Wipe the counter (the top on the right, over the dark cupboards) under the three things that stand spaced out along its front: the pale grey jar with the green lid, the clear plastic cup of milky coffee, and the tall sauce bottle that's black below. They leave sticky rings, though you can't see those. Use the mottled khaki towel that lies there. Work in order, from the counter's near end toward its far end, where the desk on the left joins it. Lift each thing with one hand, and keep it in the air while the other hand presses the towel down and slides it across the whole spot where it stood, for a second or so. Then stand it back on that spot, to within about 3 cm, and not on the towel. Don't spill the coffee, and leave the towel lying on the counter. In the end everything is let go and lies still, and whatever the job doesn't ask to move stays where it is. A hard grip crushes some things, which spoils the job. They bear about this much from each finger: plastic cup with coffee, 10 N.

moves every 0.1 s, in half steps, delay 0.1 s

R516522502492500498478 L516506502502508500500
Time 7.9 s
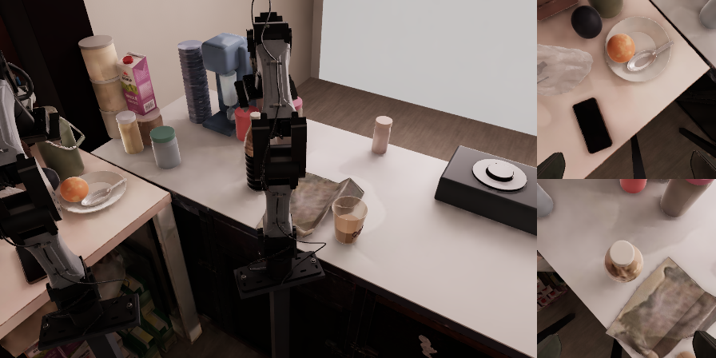C539 R492631480487588546596499528092 L366634442487589543596500528092

R533544506484502496478 L534512502506516501500
R549566510477502494489 L555520503508526502500
R553574511473500493500 L569522503512534501500
R555578510472498495500 L581524504513540499500
R555578510472498495500 L589530506513542499500
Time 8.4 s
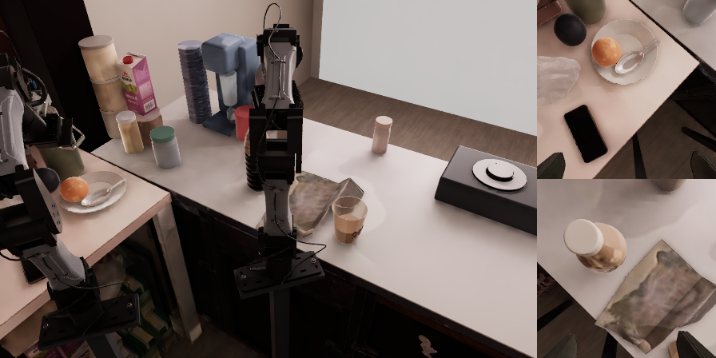C539 R500642481492594534597499525070 L374638442491587548599501515092

R557578510472498495500 L599534506513546497500
R557578512473496493500 L604538505514546495500
R557574512475498492500 L610540505514548495500
R557570512477498492500 L616542504514548493500
R551560509481498493500 L623546504512548493500
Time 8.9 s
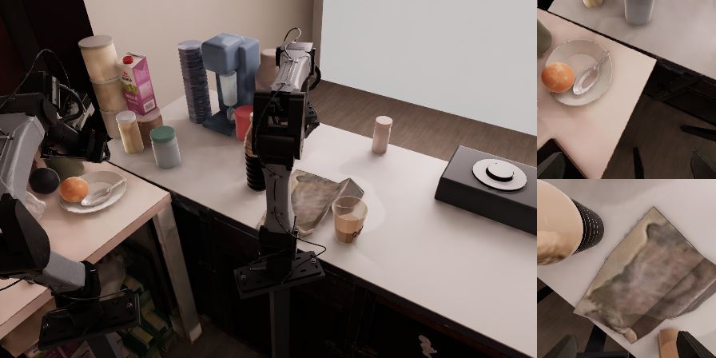C539 R511659483495599513597502524070 L394644445508581558599502484092

R548554508483498494500 L623548502510546492500
R536540505487498495500 L627550503509544490500
R528530505491500496500 L628552501509544490500
R518516502495500497500 L628554499507542489500
R512508501 L629558497505542489500
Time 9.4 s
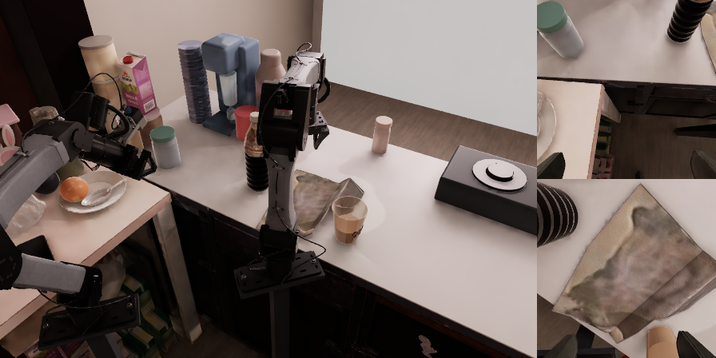C539 R518668484497600502597502524070 L421653448532573560587503450092

R510504502 L630562500503542488500
R508504502 L632566498500544490500
R508504502 L633566496500546490500
R508504502 L633566494500548490500
R506504501 L632566492500548490500
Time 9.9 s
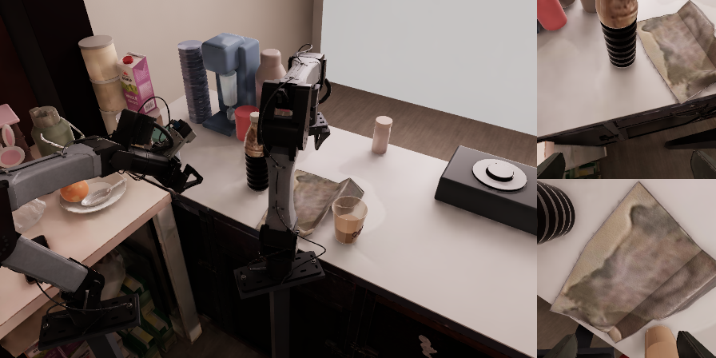C539 R519668484498600502597502524070 L450662452554565553568503427092

R504502501 L632566490500550490500
L631566487499552489500
L630564485499554489500
L629550487501556486500
L632528492506556483500
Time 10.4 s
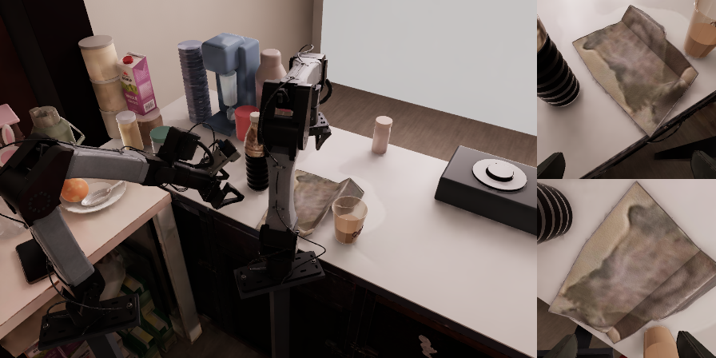C539 R519669484498600502597502524070 L477677452572561534543500410092

L628518493505556481500
L624520490505556479500
L616520488503556478500
L610520482501556480500
L600516480501552480500
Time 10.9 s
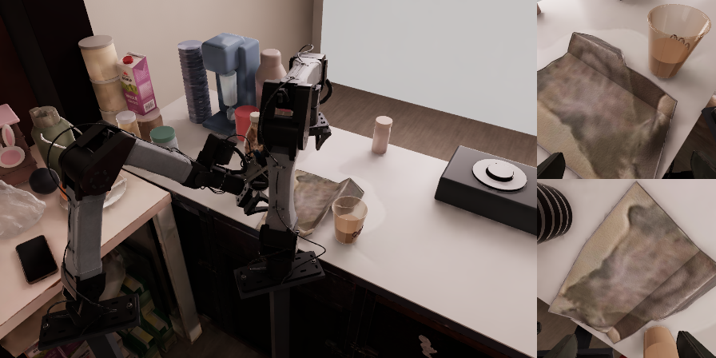C539 R519669484498600502597502524070 L501686454584553510513499401092

L594510478501550478500
L582508477501546480500
L572508477500542482500
L553504476500534485500
L541504477499530489500
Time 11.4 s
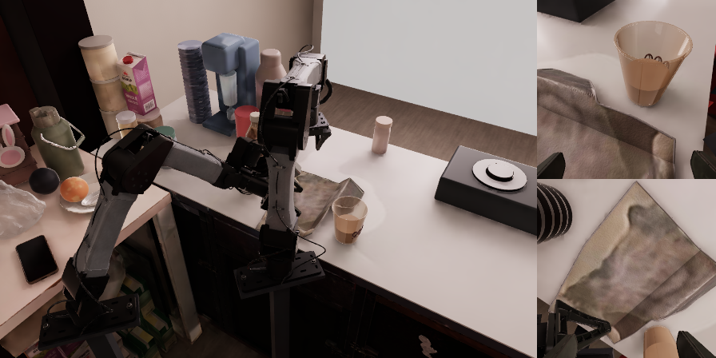C539 R519669484498600502597502524070 L518690453589544488487499401092

L525502482498522491500
L514498485500514492500
L507498487499510496500
L507498489499508496500
L507498489499508496500
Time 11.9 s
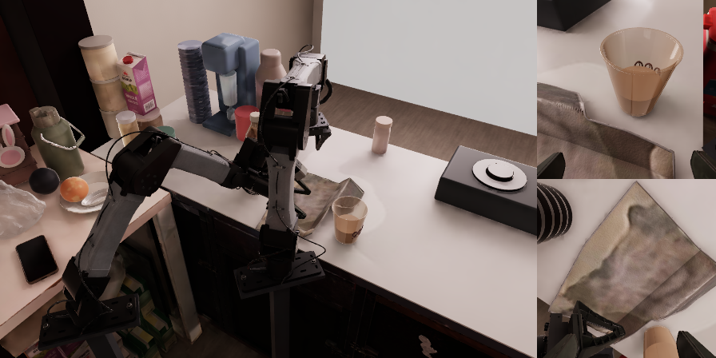C539 R519669484498600502597502524070 L521691451589542481480499402092

L506498491499508496500
L506500493500506498500
L503500497
hold
hold
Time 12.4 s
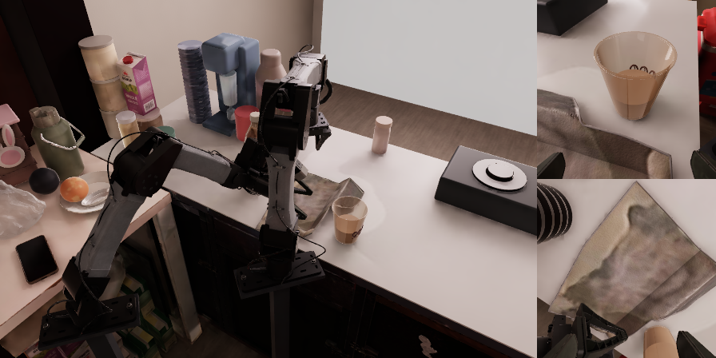C539 R519669484498600502597502524070 L522691450589540478477500403092

hold
hold
hold
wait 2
L518502492
L539504485
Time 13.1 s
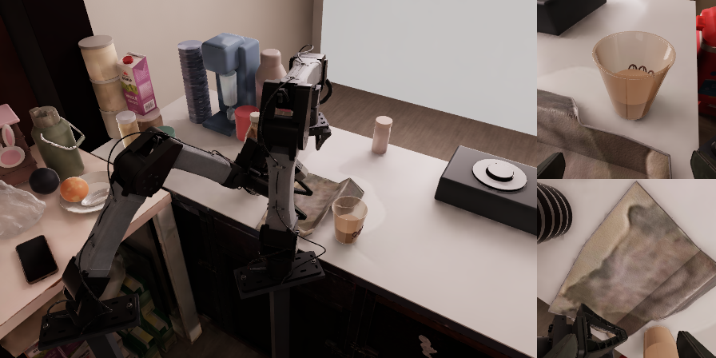C539 R519669484498600502597502524070 L522691450589540478476499403092

L562518476
L575528473
L577538480498494501500
L576540486497492503500
L569534495497490503500
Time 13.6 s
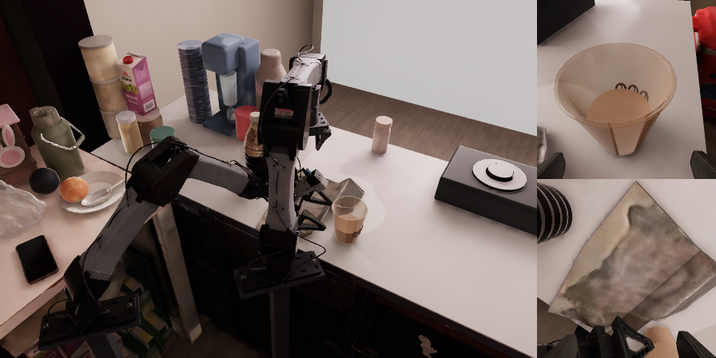C539 R519669484498600502597502524070 L536695443588540474472500404092

L564528500500488502500
L550518504500488502500
L542514506500490502500
L531508508500490500500
L521506507500492502500
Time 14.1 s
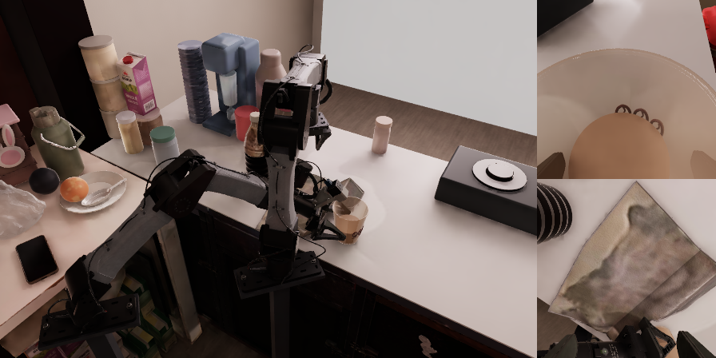C539 R519669484498600502597502524070 L547700440588540475473500404092

L512506509500492502500
L506502510500492502500
L501504511500492502495
L502504509500494502495
L502504509500494502500
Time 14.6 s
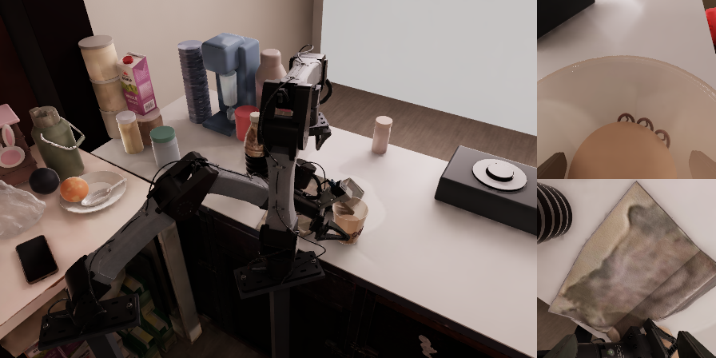C539 R519669484498600502597502524070 L549700440589540476474500404089

L502504509500494502500
L500504508500494502500
L501502504
L501502504500498502495
L500500502500498500495
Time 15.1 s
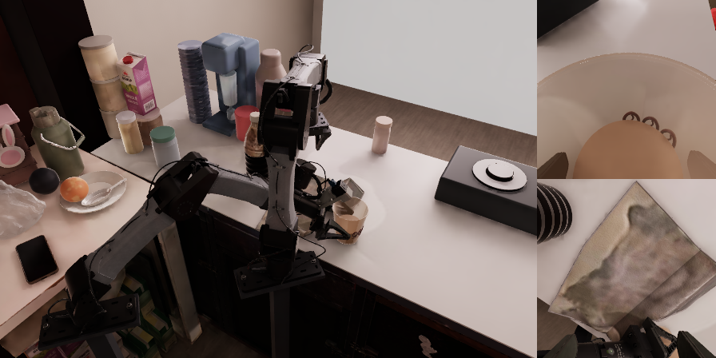C539 R519669484498600502597502524070 L549701441589540478476500403087

L500500500
hold
hold
hold
L499502498500502500495
L499502498500502502495
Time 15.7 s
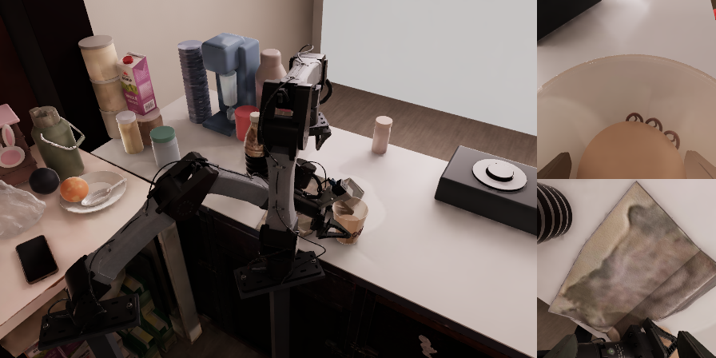C539 R519669484498600502597502524070 L550701442589540479477500403082

L499502498
hold
hold
hold
hold
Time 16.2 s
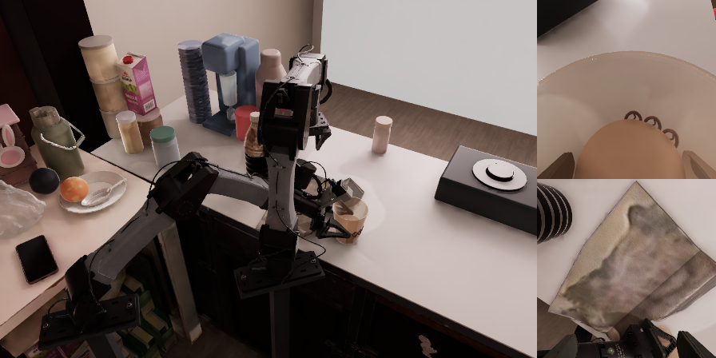C539 R519669484498600502597502524070 L549701441589541478477499403079

hold
hold
L500496500
L502496500
L502496500
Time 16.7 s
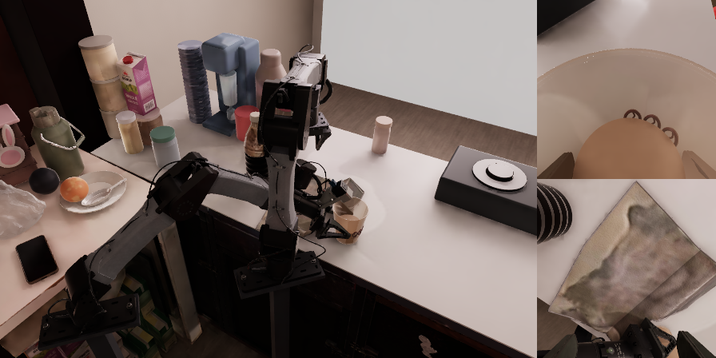C539 R519669484498600502597502524070 L549701441588541478477499403079

hold
hold
hold
hold
hold
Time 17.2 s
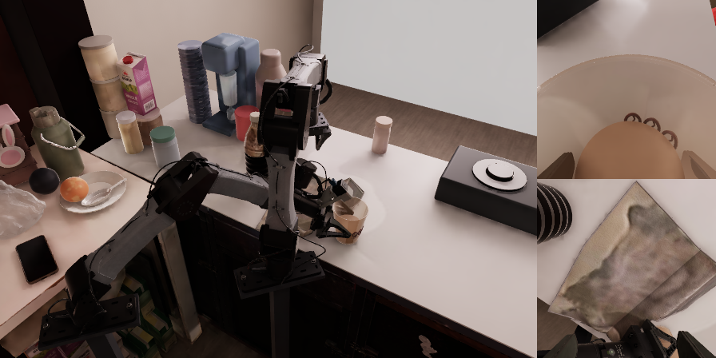C539 R519669484498600502597502524070 L550701441589541478476499403079

hold
hold
hold
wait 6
L502492499
L507484498
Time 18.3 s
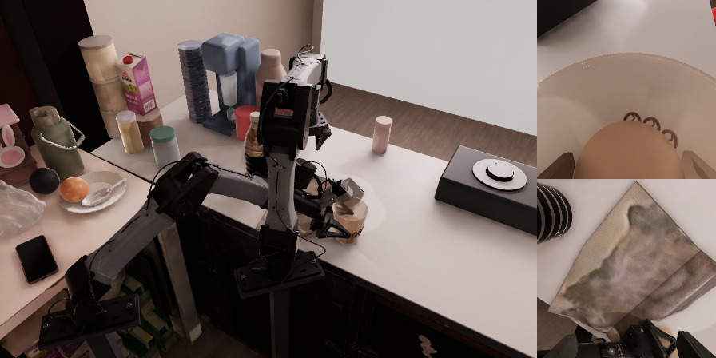C539 R519669484498600502597502524070 L549701441589541478476499403079

L509470498
L509456498
L504438499
L500418500
L500398502504498493500
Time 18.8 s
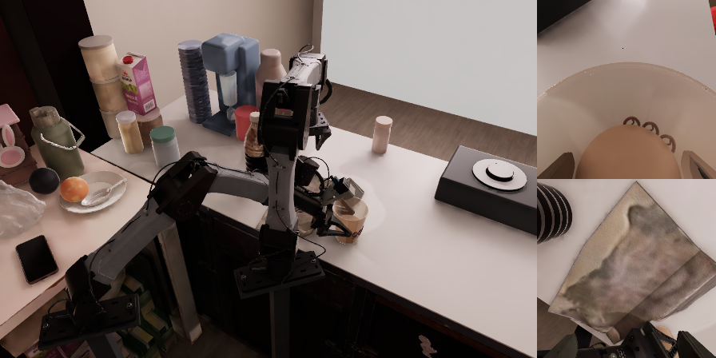C539 R519669484498600502597502524070 L550700441587544477476496403079

L501376504507498489500
L503368505508498485500
L506368508510498484500
L508376508511498482500
L508384508511498482500
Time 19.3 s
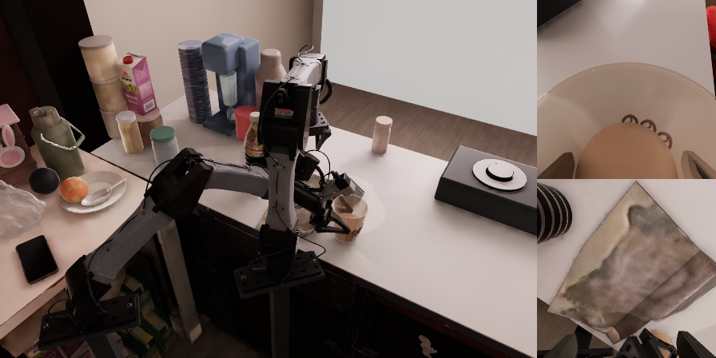C539 R519669484498600502597502524070 L548696440585546476476493403079

L509394506510500484500
L507400506510500484500
L509400506511500482500
L507404504510500484500
L507410504508500484500
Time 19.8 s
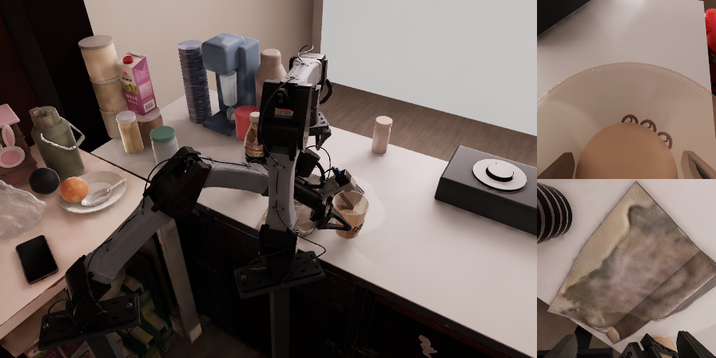C539 R519669484498600502597502524070 L549692440586546476476494403079

L505424503507500487500
L503454503504500491500
L500486500
L499512498
L499520498
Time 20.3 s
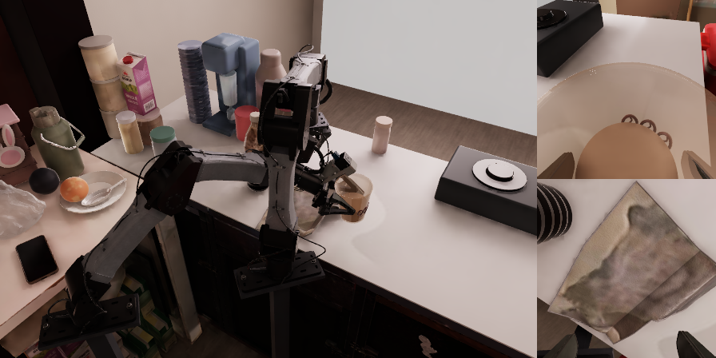C539 R519669484498600502597502524070 L550680441589539478476501403079

L499520498
L499518498
L499518498
L498518500
L498518500
L499518498
L499518498
L498518500
L498518500
L499518498
L498518500
L498516500
L500512500
L500510500
L500508500
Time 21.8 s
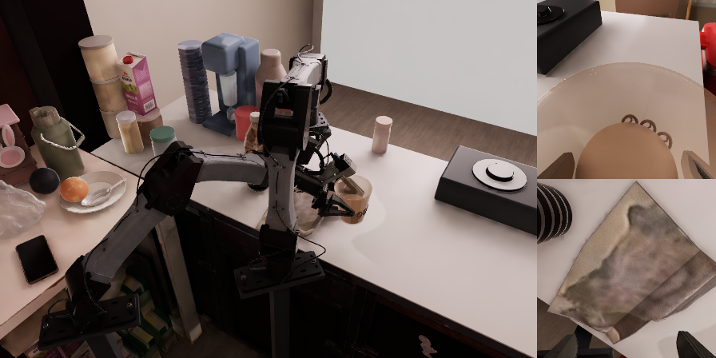C539 R519669484498600502597502524070 L550681441589540478476500403079

hold
hold
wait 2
R505512505498498500500 L461508509
R510524509 L421520517
R511540505496496501500 L388516528
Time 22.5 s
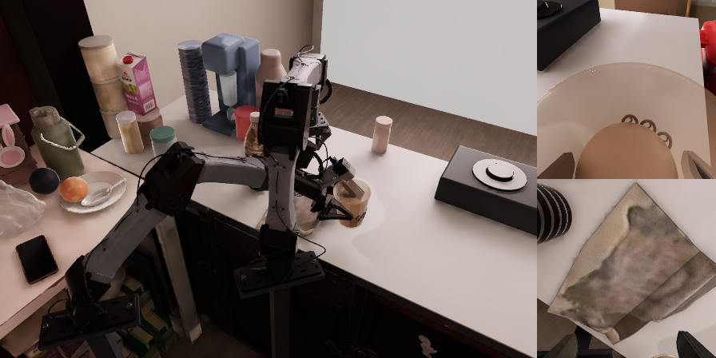C539 R520669485498600502597501524070 L547687440588541476475497403079

R511550497492494500500 L379474548506500493500
R506558483492492500500 L383434549514502485500
R504562476494490500500 L387426538515506481500
R498568458494490500500 L387436515515508483500
R492566451496490499500 L383450499514508487500
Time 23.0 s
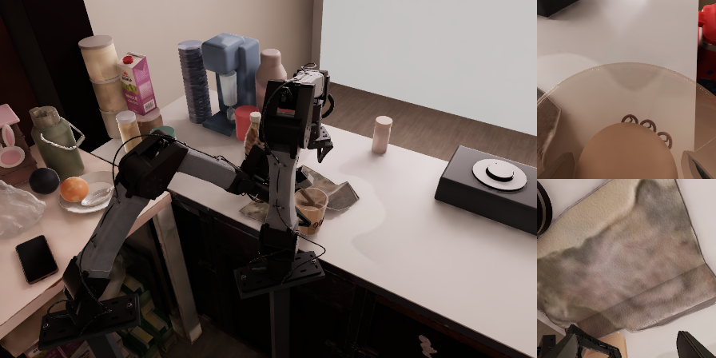C539 R521682484498600498596503526070 L521696447587544477478492403079

R481562437499490498500 L382452487511508488500
R476554432503490497500 L383446481514508487500
R470552429505490497500 L385438481514506485500
R466554430505490497500 L386436478514506487500
R464552437502490499500 L399432483513506489500
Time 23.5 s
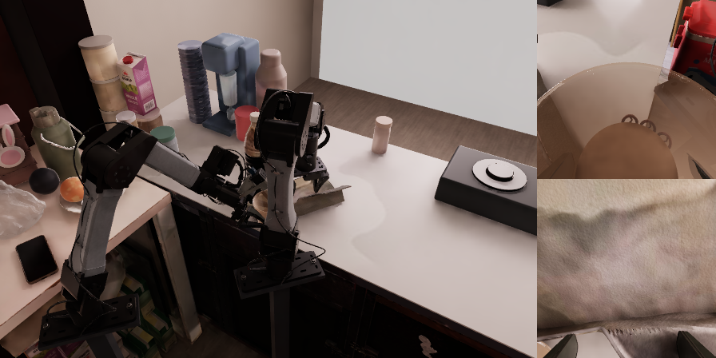C539 R518698470498600496595503530070 L496694444587544477478492403079

R464548446500492498500 L412430490514506487500
R475536469500494498500 L433426504516506485500
R485524484 L448426512514506487500
R492514492500498500500 L465430516514506487500
R491514487498500501500 L481424526516506485500
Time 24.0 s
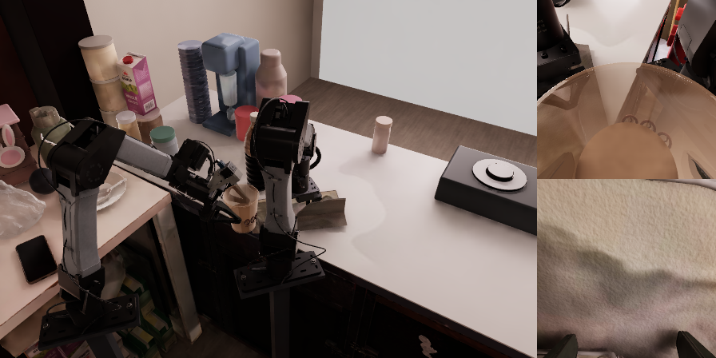C539 R514707461500600495594502534070 L479688442587544477479490403079

R491512487 L495426528518506486500
R491510487 L501432521518506486500
R491510487 L501444511516504487500
R491510487 L502450509513504489500
R491510487 L502450509511502488500
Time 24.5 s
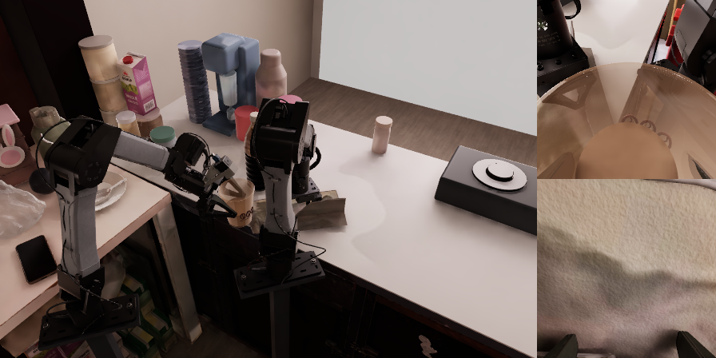C539 R514708461500600496594502534070 L477685444587543476477493403079

R491510487 L502450509511502488500
R491510487 L502456509511502490500
R491510487 L500470506508502494500
R491510487 L500490502
R491510487
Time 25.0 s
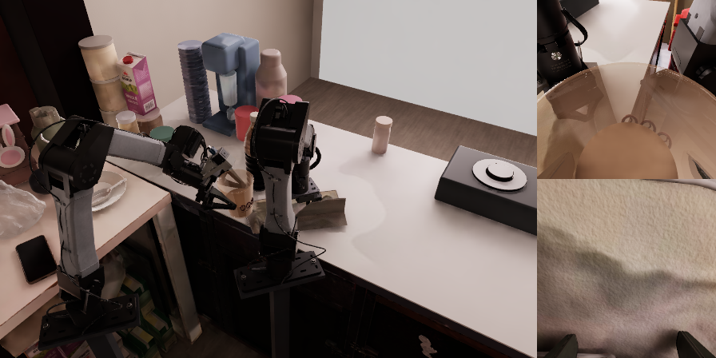C539 R514708461500600496594502534070 L478678446589540478476499403079

R491510487 L500504500
R491510487 L500504500
R491510487 L500504500
R491510487
R491510487
R491510487
R491510487
R491510487
R491510487
R491510487
R491510487
R491510487
R491510487
R491510487
R506514475492500498500
R522516462489502495500
R539516450487502493500
R557516438486504490500
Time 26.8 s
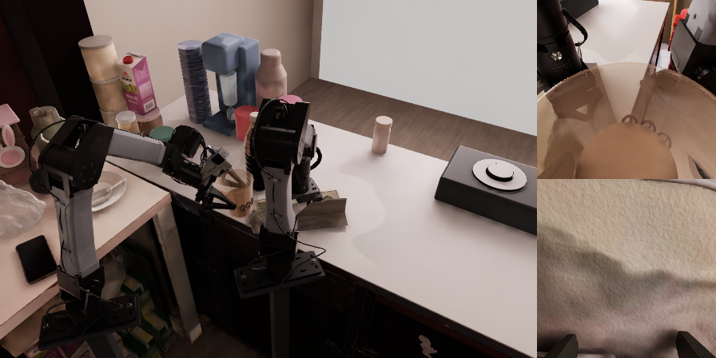C539 R515707461500600496594501533070 L478678446589540477475500403079

R570516427485502492500
R575514422485500494500
R574514420486498499500
R569512422487494501500
R566512426489494503500
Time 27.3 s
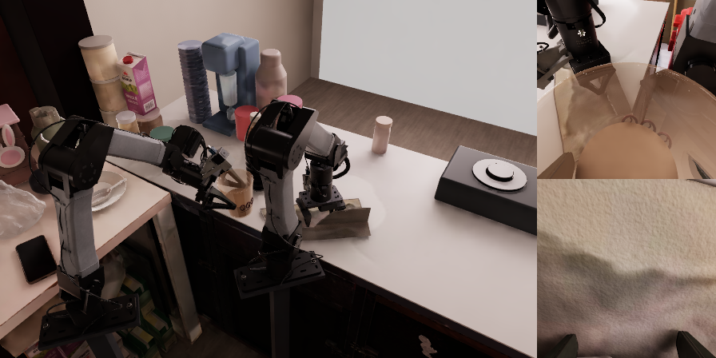C539 R531708452503600495597499526070 L478678446589540477476500403079

R565512430491492504500
R565510438493492504500
R567510445495492505500
R567510463498490508500
R566512475502488509500
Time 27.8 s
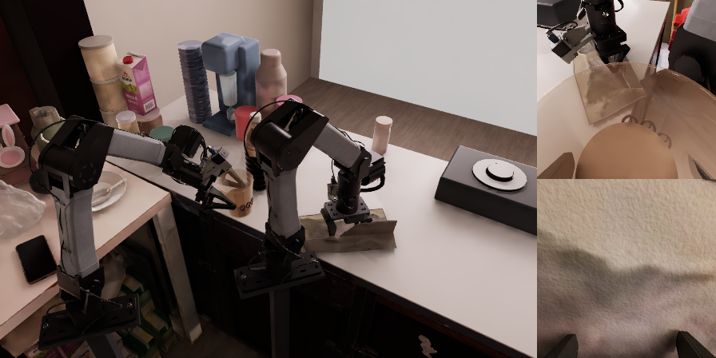C539 R546708441501600496597500522070 L478678446589540478476500403079

R543514501503484511500
R515518524506482516500
R471520542504484517500
R439522555501488519500
R413522550498492518500
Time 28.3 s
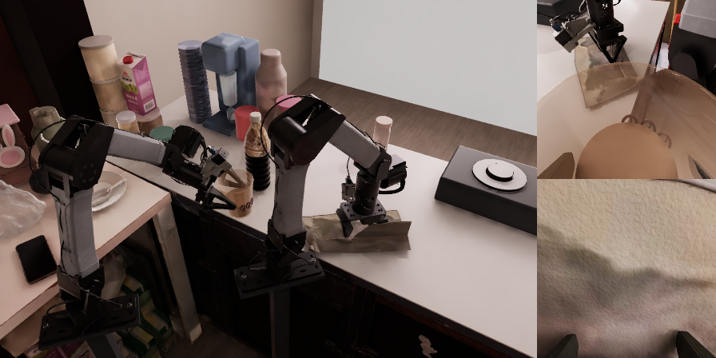C539 R553708443499600497596502526070 L478679446589540477476499403079

R393522539495498519500
R407522499491504512500
R422520466488508507500
R463516441486508505500
R499514430487506503500
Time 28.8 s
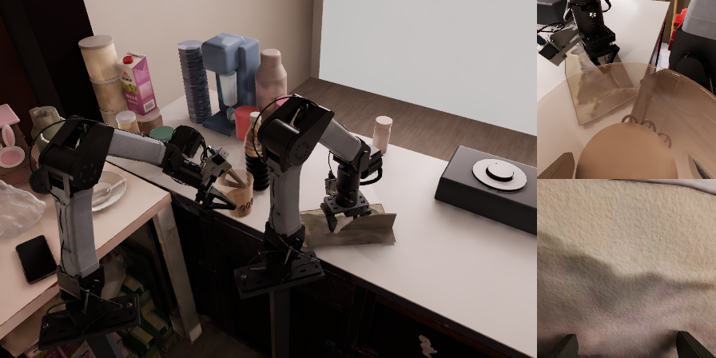C539 R544708447502600495596499529070 L478679446589540477476499403079

R533512436493502504500
R551510443497498505500
R547512479504494509500
R539514510509488513500
R503514536511486515500
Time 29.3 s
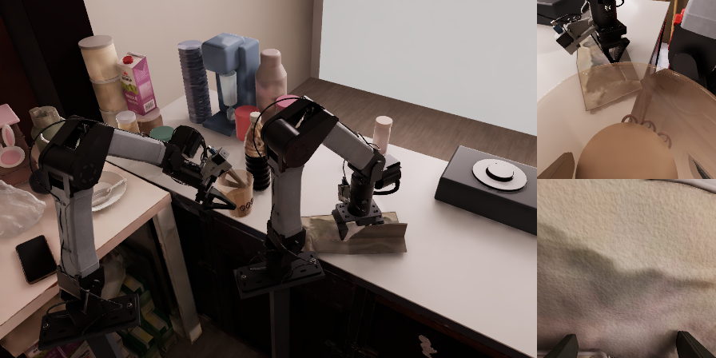C539 R552708441500600498597501524070 L478679446589540477476499403079

R467516556514488520500
R445518571516490520500
R431516586517492523500
R422516590519498523500
R417516591518500525500
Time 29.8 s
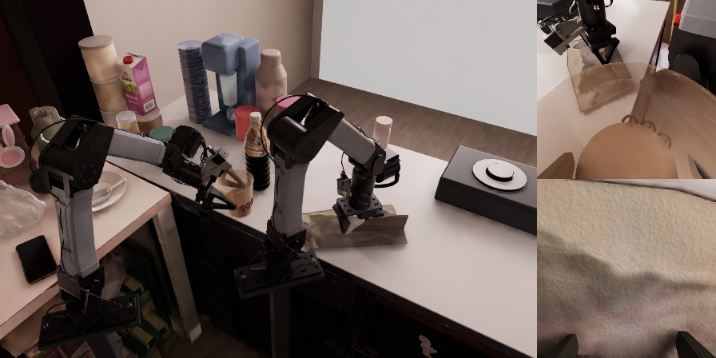C539 R552708449500600501595500530070 L478679446589540477476499403079

R415518592518502525500
R411518591516504527500
R409518593514504526500
R405518592514504526500
R403520591512504526500
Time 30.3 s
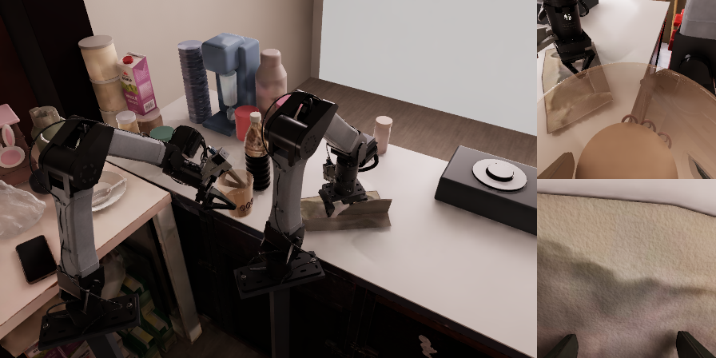C539 R543708465500600509595497531070 L478679446589540477476499403079

R401520589512504528500
R402520587510504527500
R402522585508504527500
R409524574506504524500
R416528563504504524500
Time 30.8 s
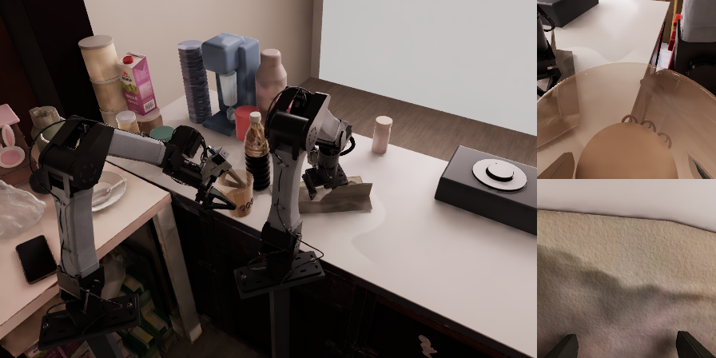C539 R533707484498598518595496531070 L478679446589540477476499403079

R429528544499504520500
R443528529496504517500
R454528511494504517500
R460528502492502516500
R463526499492500515500
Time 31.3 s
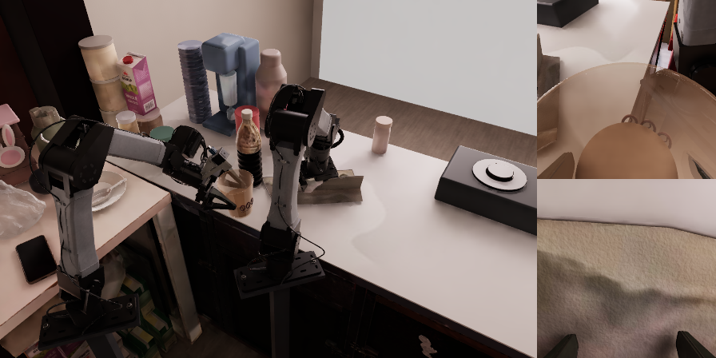C539 R528708492497597522596497528070 L478679446589540477476499403079

R464526497492498515500
R464526495492496515500
R464526495493496513500
R464526495493496513500
R464526495492496515500
R488532472485502509500
R511540447476506504500
R521540431475514502500
R527542418471522501500
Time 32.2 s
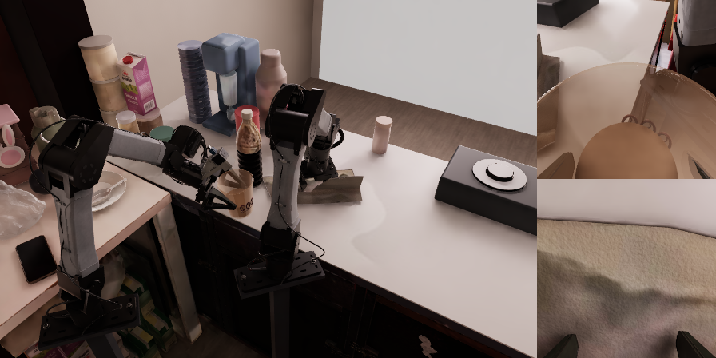C539 R528708492495597523596498527070 L478679446589540477476499403079

R532542399468532498500
R534540381466540498500
R531540368465544499500
R524538362465548501500
R517536358464546503500
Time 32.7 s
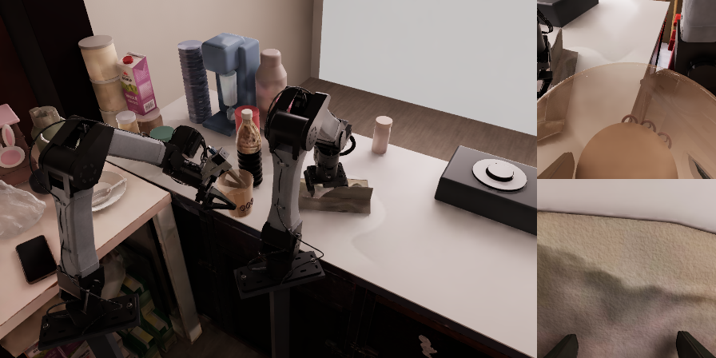C539 R535708482501598519599497510070 L478679446589540477476499403079

R511534356466546506500
R504532359467542508500
R500530362469540509500
R491528370473532510500
R487526379476526513500
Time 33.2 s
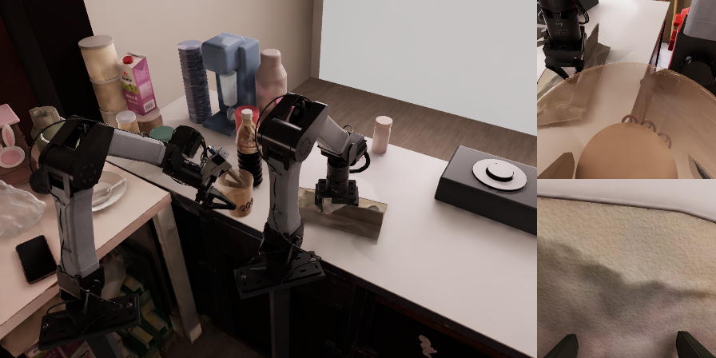C539 R542708463505599510599497486070 L478679446589540477476499403079

R482522401480518514500
R479518420486510513500
R475518442489504512500
R474518456489500512500
R473518468489498512500
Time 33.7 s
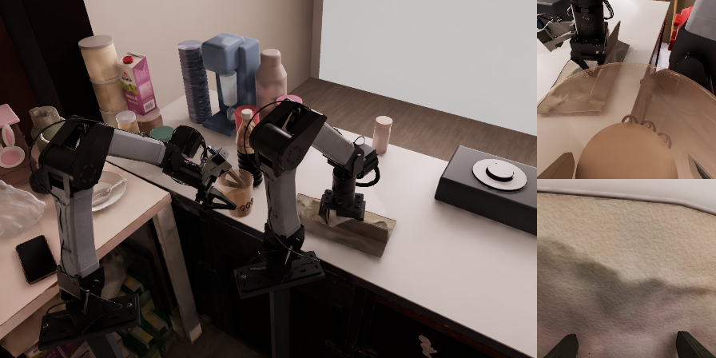C539 R544708451504600506597497476070 L478679446589540477476499403079

R472518470489500512500
R474516473489500510500
R474516473491500510500
R474516473491500510500
R474516473491500512500
R474516473491502510500
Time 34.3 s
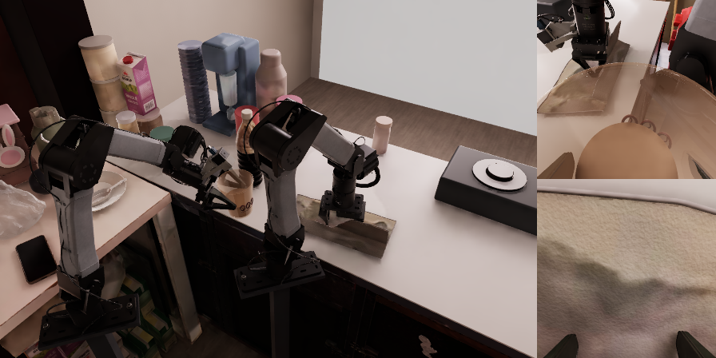C539 R544708451504600506597497477070 L478679446589540477476499403079

R474516473491502510500
R474516473489502510500
R474516473489502510500
R475516475491502510500
R497518464489502510500
R519518455487502509500
R540520438484502508500
R551522426482500508500
